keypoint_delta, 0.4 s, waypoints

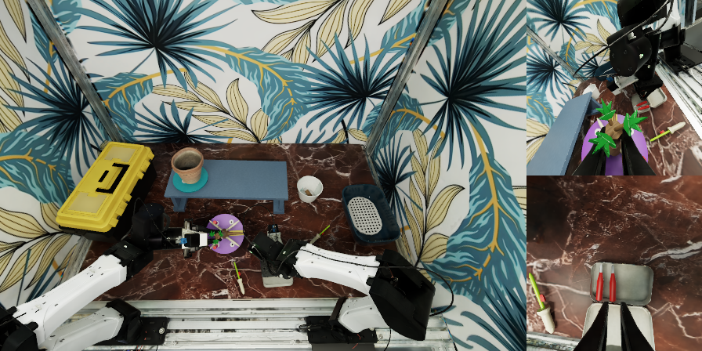R 54 834 297, -7 94 33, 99 2 15, 16. L -117 679 320, 95 26 19, 4 49 -87, 16. Camera 882, 2 78 62, 100 -2 0

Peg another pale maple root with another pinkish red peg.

R496505500505495516496493516 L500500500499492514501508486
